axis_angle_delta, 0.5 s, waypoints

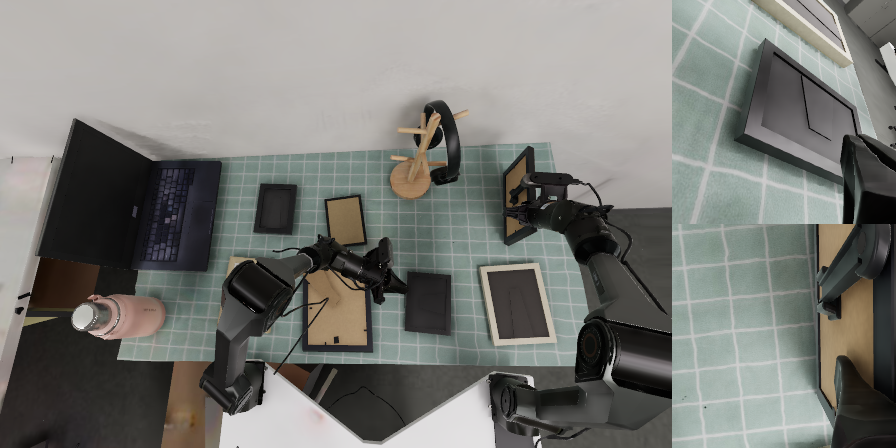R 404 -366 119, 35 -5 -94, -9 -100 2, 16. L 221 -79 61, -31 -85 -42, -81 1 59, 0. Camera 153 8 893, 27 10 -96, 4 -100 -9

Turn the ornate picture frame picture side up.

right position: -0.1 1.4 1.6; rotation: -0.99 0.04 0.14 9.8; gripper: 0.0
left position: 0.1 0.0 -0.1; rotation: 0.04 -0.91 -0.42 0.2
